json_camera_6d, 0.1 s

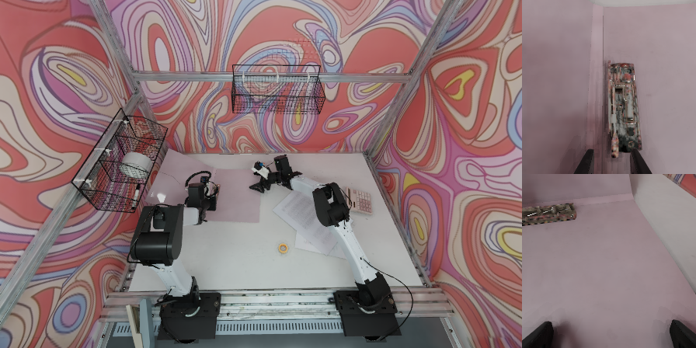R -37 32 1076, -88 12 45, 22 -75 62, 88. L -239 110 980, 3 -15 99, 100 4 -2, 28. Camera 873, 1 -63 -78
{"right": {"position": [-0.037, 0.032, 1.076], "rotation": [-0.413, -0.647, -0.641, 0.219, -0.754, 0.619], "gripper": 0.088}, "left": {"position": [-0.239, 0.110, 0.980], "rotation": [0.039, -0.987, -0.155, 0.999, 0.043, -0.023], "gripper": 0.028}}

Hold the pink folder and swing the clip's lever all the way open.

{"right": {"position": [-0.033, 0.044, 1.086], "rotation": [-0.442, -0.668, -0.599, 0.236, -0.730, 0.641], "gripper": 0.088}, "left": {"position": [-0.237, 0.114, 0.989], "rotation": [0.034, -0.987, -0.159, 0.999, 0.039, -0.027], "gripper": 0.028}}
